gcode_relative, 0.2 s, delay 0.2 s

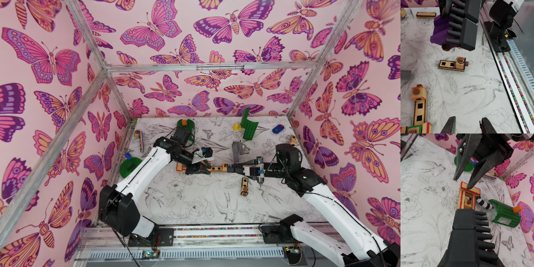R 208 -94 254, 26 89 -38, 85 -3 52, 33. L 218 40 231, -20 -81 -55, -98 19 8, 26. Camera -105 73 888, 62 0 -78, -2 -100 -1

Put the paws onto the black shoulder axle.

T1 G91 G1 X5.8 Y-1.9 Z-9.9 A-1.5 B6.9 C-4.2 S0.0
T2 G91 G1 X8.2 Y17.0 Z8.6 A0.4 B0.2 C0.3 S26.2
